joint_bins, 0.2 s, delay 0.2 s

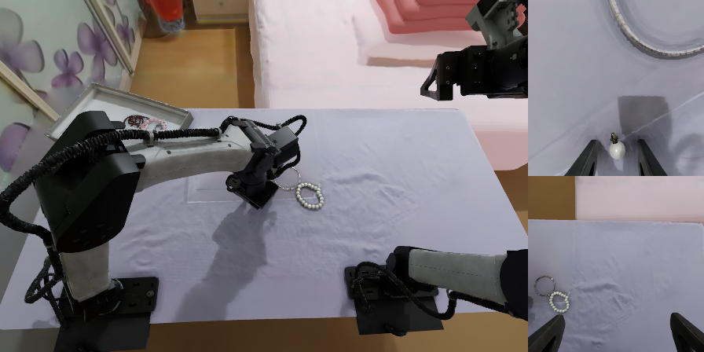R joints -12 77 99 -83 -5 -11, 281 -356 309, 50 -2 -87, 0 -100 2, 94. L joints -56 119 83 -55 0 -16, 209 -6 13, -1 0 -100, -64 -76 0, 35. Camera -32 -6 617, 45 -5 -89, -5 -100 3

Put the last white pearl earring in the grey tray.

128 128 128 128 128 128 255 128 128 128 128 128 128 0
